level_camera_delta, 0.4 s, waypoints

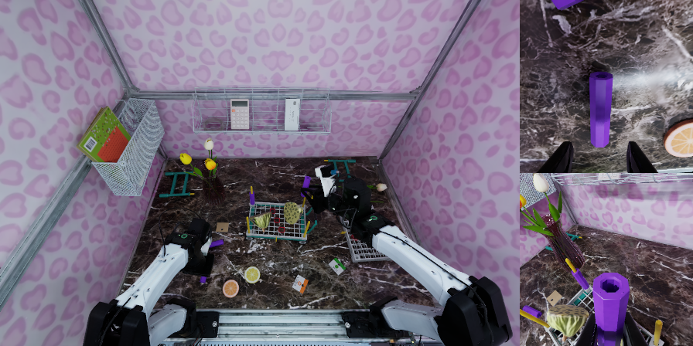R 150 629 441, -64 32 69, 76 26 59, 19. L -214 831 238, 0 100 1, 99 0 -14, 44. Camera 886, -1 77 63, 100 1 0

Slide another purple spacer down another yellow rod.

R519493539534497490481 L500500500500500500501
